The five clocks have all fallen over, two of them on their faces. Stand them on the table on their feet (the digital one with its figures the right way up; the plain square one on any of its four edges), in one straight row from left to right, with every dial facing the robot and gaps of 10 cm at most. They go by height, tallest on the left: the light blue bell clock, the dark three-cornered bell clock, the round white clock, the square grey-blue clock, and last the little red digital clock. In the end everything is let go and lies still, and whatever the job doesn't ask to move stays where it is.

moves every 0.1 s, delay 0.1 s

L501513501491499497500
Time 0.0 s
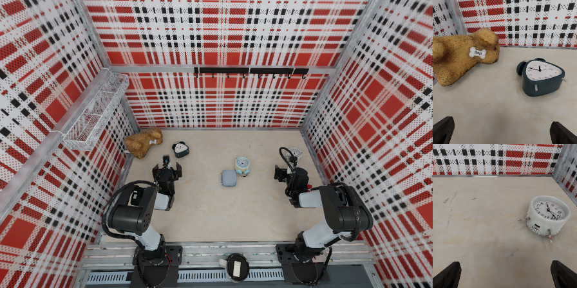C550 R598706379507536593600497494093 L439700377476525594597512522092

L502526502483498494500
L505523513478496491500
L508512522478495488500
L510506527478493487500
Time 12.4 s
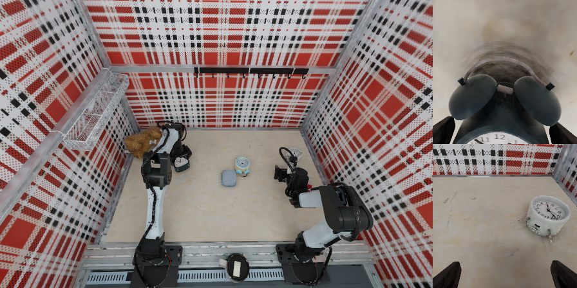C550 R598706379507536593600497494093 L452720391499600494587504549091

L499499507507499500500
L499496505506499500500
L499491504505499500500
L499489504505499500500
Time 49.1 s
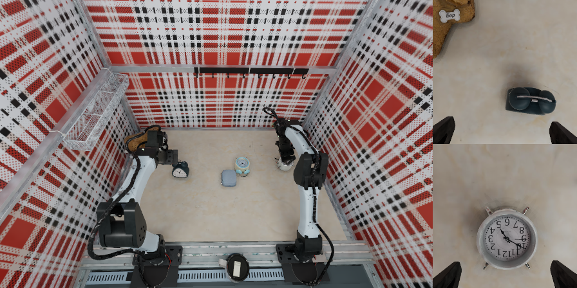C550 R603705392533594498502497400092 L442682375498582557600501501091

R500498500
hold
hold
hold
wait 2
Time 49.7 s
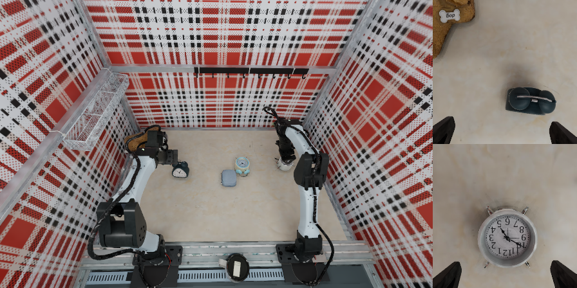C550 R603704392533595499502498400092 L442682375498582557600501501091

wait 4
R489500501499491501500
R478499501498481503500
R463497500497470505500
R454495500496463506500
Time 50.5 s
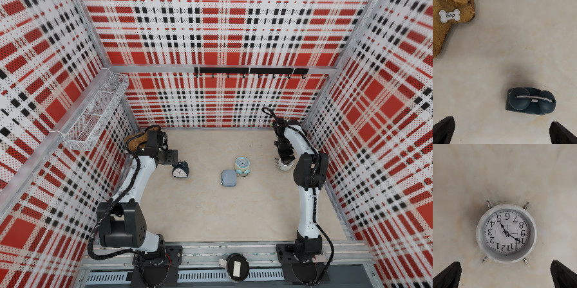C550 R598705391531595501514496401092 L442682375498582557600501501091

R450496499496459507500
R450498499496458507500
R451501498495457506500
R451501499496457506500
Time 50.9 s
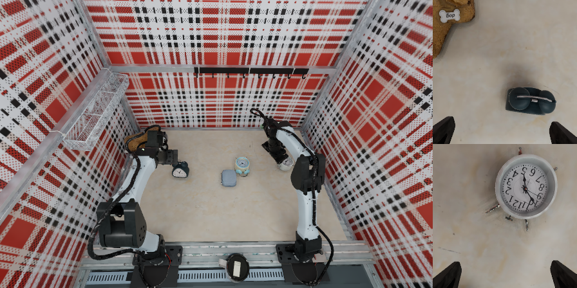C550 R581703389524597507552494415092 L442682375498582557600501501091

R450502499497457506500
R450501498497456505500
R449501499499456505500
R449501500499456505500
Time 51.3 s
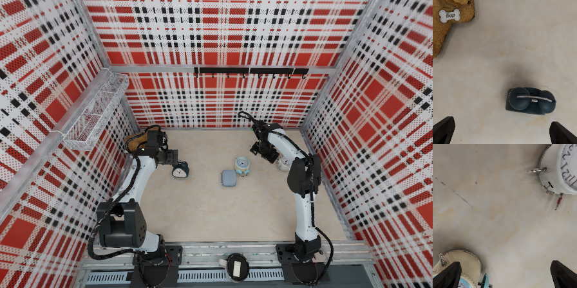C550 R566703387516598511582493443092 L442682375498582557600501501091

R450503500500457505500
R451503500500458505500
R456505501501464505500
R461506501501468504500
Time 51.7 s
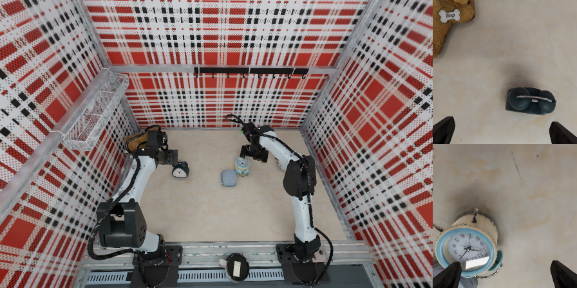C550 R551703385507599515598496480092 L442682375498582557600501501091

R470508502501477503500
R477509502500483502500
R485509504500489502500
R491509505500493502500
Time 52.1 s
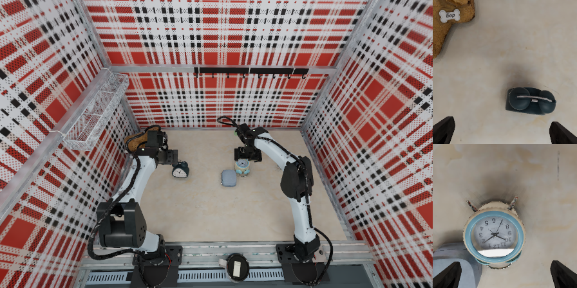C550 R544703384502599516600498498092 L442682375498582557600501501091

R494509506500496502500
R495509505499497501500
R495510505499497501500
R495509505499497501500
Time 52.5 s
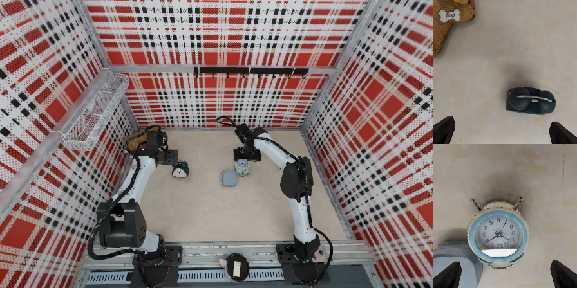C550 R544703384501599516600499500092 L442682375498582557600501501091

R496509505
R497508504
R498506503
R499503502
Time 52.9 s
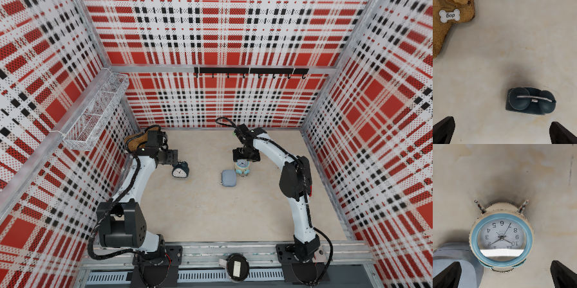C550 R543706385500599515600499502092 L442682375498582557600501501091

hold
hold
hold
hold
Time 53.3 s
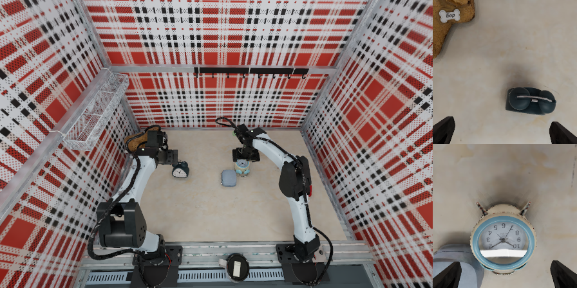C550 R542706385500599516600500503092 L442682375498582557600501501091

hold
R498503503501501501500
R495505506503502501500
R495515506502502501500
R497525504
R499536500
R501541497497503499500
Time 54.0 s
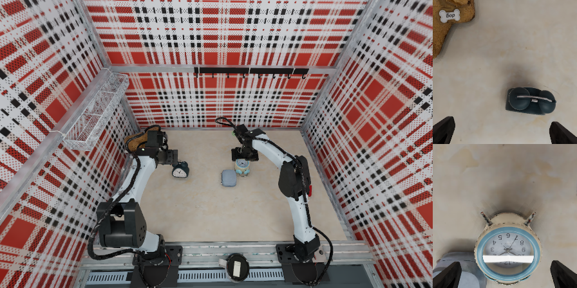C550 R541710387498598519600501503092 L442682375498582557600501501091

R502535498498503499500
R501528499
R502519499499502499500
R502513499
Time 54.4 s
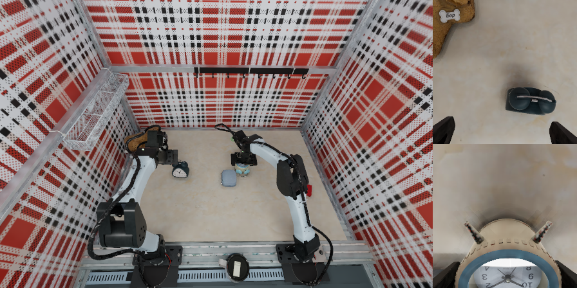C550 R541719387499599517600500502092 L442682375498582557600501501091

R502510498
R502507497
R503505497
R503505496
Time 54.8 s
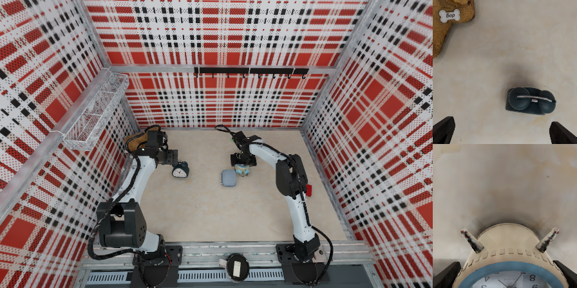C550 R541720387499599517600500502092 L442682375498582557600501501091

R503505496
R503505496
R503504497499502499460
R502503498499501499460
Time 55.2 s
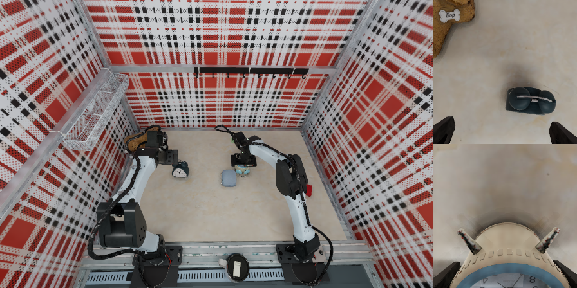C550 R542721387500599516600500501081 L442682375498582557600501501091

R501502499500501500460
R501502499500500500460
R501502499500500500460
R501502499
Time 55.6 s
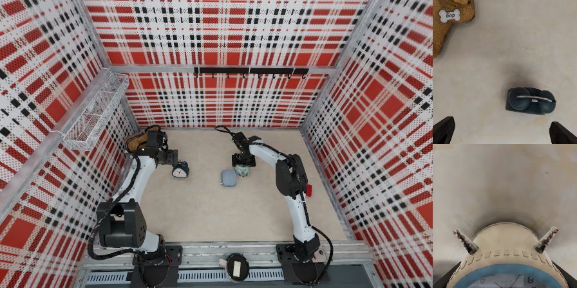C550 R542721387500599516600500500081 L442682375498582557600501501091

R501502499
R501502499
R501502499
R501502499
R501502499
R501502499
R501502499
R503495493497497498490
R505488488495493497490
R498465485498486499490
R490443484501479501490
R478438466503471502490
R467434450506465505490
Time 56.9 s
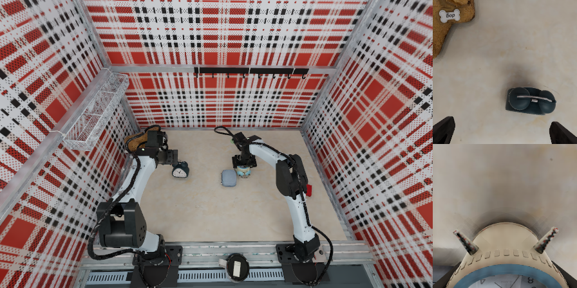C550 R540715380501599512598497517081 L442682375498582557600501501091

R461444434506462506490
R461459425504461505490
R462474426503462505490
R463481430503463505490
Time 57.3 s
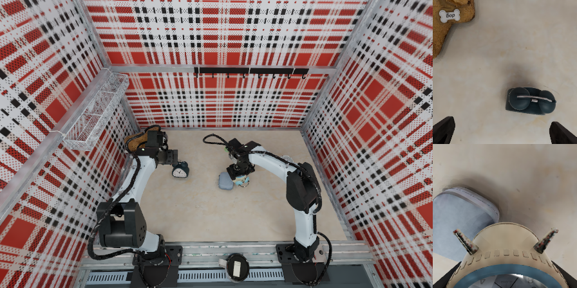C550 R531708357497599510587498549081 L442682375498582557600501501091

R460481435505464507490
R456479438507464510490
R461490449506467511490
R469502459505472510490
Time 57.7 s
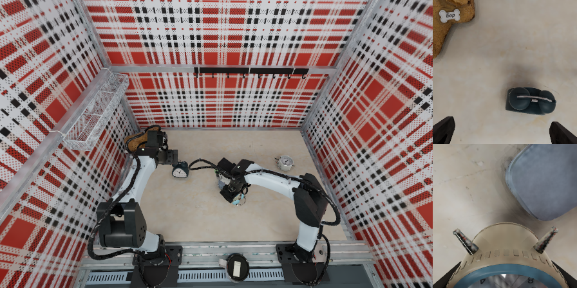C550 R521709333493599509564498577081 L442682375498582557600501501091

R481513479503481508490
R489516493503488506490
R490509502503493507490
R489506504503495506490
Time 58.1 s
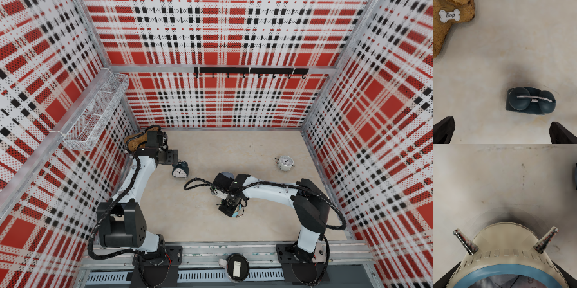C550 R520718326491599507553499585081 L442682375499582557600501501091

R490502504502496505490
R491500503501496504490
R493497502501496504490
R493495502501497504490
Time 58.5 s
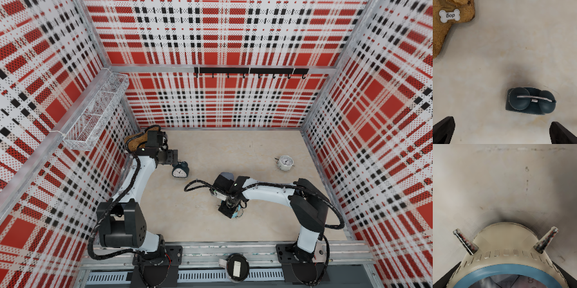C550 R519720327490599508552499586081 L442682375499582557600501501091

R493494501501497504490
R494493501501497504490
R494493501500497503490
R495493501500497503490
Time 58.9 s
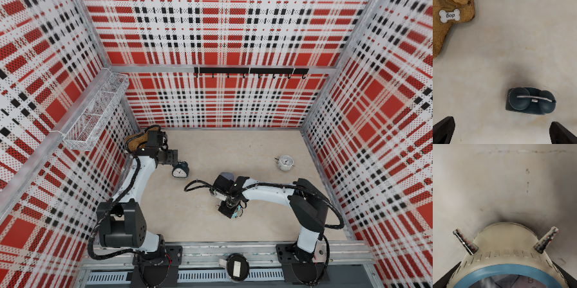C550 R519720327489599508551499586081 L442682375499582557600501501091

R495493500500498503490
R495493501500498503490
R496493502
R496494502
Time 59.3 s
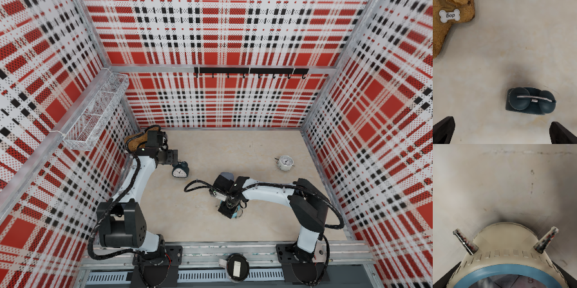C550 R518720326488599507549500587081 L442682375499582557600501501091

R496494503
R497494503
R497494503
R497494503
R497494502
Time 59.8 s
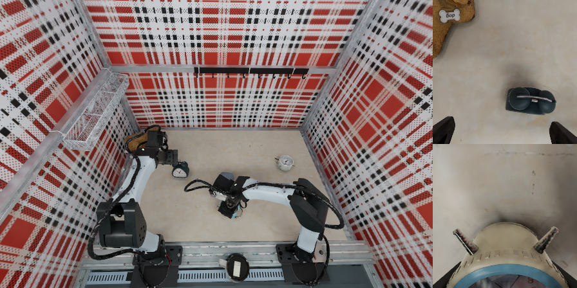C550 R518720327487599507549501587081 L442682375499582557600501501091

R498496501
R499498501
hold
hold
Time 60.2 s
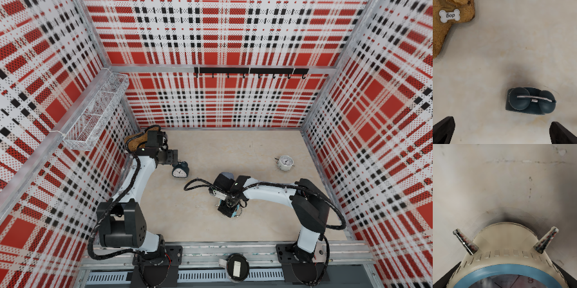C550 R517718327486599508549500587081 L442682375499582557600501501091

hold
R500504500
R500506500
R500506500
R501507499
R502507498500500499514
R503507498499501498513
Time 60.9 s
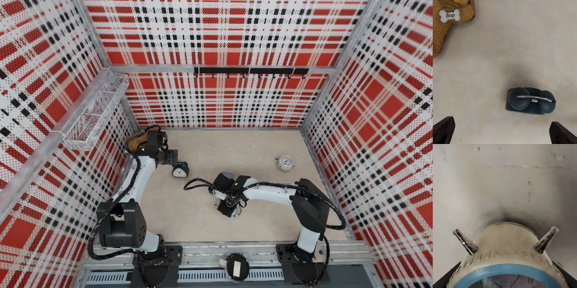C550 R517718328484598508549500587081 L442682375499582557600501501091

R504507498499501498512
R505508497
R505508497
R505508497
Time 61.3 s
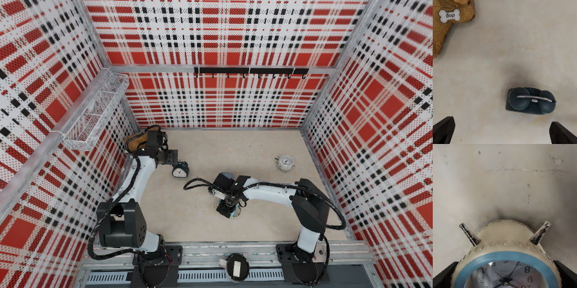C550 R516718328484598509549500587092 L442682375499582557600501501091

R509504494498500496500
R513501492497500494500
R514489491497500495500
R513477492498500496500
R508464495
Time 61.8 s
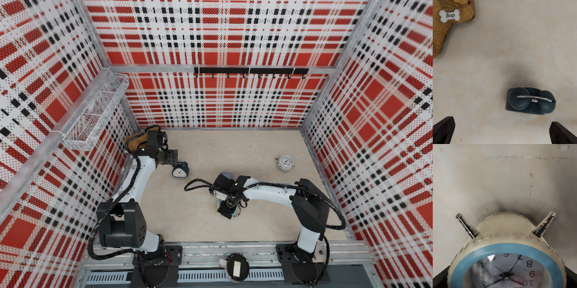C550 R520717326488599506549501587092 L442682375499582557600501501091

R502455499501500501500
R512459509503495500500
R526469515504489496500
R547480527504486492500
